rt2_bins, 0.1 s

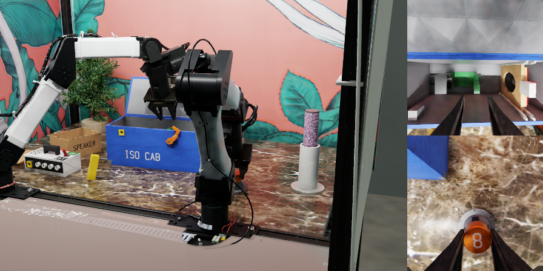R 240 -277 47, 44 5 -90, 13 -99 1, 42. L 384 -14 155, 42 0 -91, 8 -100 3, 40. Camera -973 -642 518, 90 34 -27, 35 -94 0

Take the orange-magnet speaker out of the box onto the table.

0 128 128 128 128 128 128 255 128 128 128 127 127 128 145
